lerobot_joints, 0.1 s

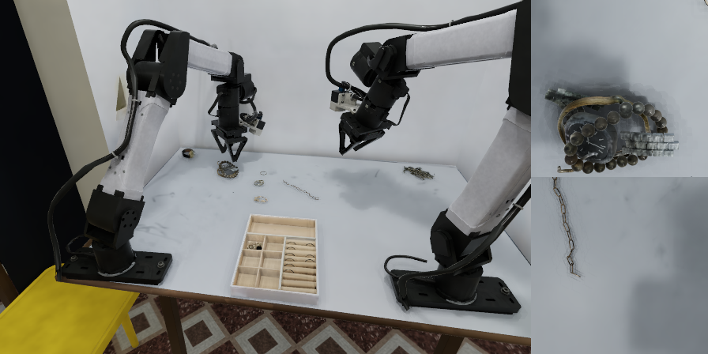R joints 27 80 65 -51 -4 -8, 283 -152 156, 34 26 -91, 59 -81 -1, 40. L joints -20 128 110 -74 -1 30, 403 168 70, -2 4 -100, -77 -64 -1, 61. Camera -425 -21 467, 87 9 -49, 10 -100 0
{"right_j1.pos": 26.9, "right_j2.pos": 79.7, "right_j3.pos": 64.6, "right_j4.pos": -50.7, "right_j5.pos": -4.1, "right_j6.pos": -8.3, "right_grip.pos": 43, "left_j1.pos": -20.2, "left_j2.pos": 128.1, "left_j3.pos": 110.2, "left_j4.pos": -74.2, "left_j5.pos": -1.2, "left_j6.pos": 30.3, "left_grip.pos": 67}

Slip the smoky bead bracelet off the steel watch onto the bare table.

{"right_j1.pos": 26.4, "right_j2.pos": 79.2, "right_j3.pos": 67.3, "right_j4.pos": -49.7, "right_j5.pos": -4.9, "right_j6.pos": -9.0, "right_grip.pos": 44, "left_j1.pos": -16.8, "left_j2.pos": 131.7, "left_j3.pos": 118.2, "left_j4.pos": -77.5, "left_j5.pos": 0.4, "left_j6.pos": 46.7, "left_grip.pos": 67}
